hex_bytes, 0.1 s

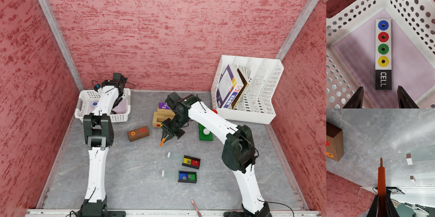R 24 754 439, -47 85 -23, 73 23 -65, 12. L -289 801 680, -45 86 25, 52 2 86, 50. Camera 884, 2 77 64, 100 -2 0

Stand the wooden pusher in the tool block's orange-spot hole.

800800800800800800FFF8098247327D78448D472C
